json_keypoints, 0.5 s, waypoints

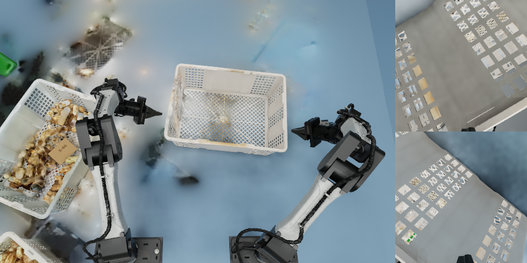R 427 -399 131, 37 61 -70, -78 -21 -59, 0. L 495 145 152, 6 -86 -50, 82 -24 51, 0. Camera 67 4 1059, 36 -1 -93, -1 -100 1
{"right": {"points": [383.4, -472.6, 215.5, 435.1, -397.2, 137.0, 419.5, -401.5, 125.3]}, "left": {"points": [488.5, 248.3, 212.6, 503.6, 142.3, 157.5, 487.1, 147.1, 147.3]}}

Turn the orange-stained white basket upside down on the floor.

{"right": {"points": [417.6, -487.1, 180.7, 483.9, -417.6, 108.1, 470.3, -422.1, 94.2]}, "left": {"points": [526.3, 246.1, 173.8, 562.0, 150.9, 109.3, 549.0, 157.4, 95.6]}}
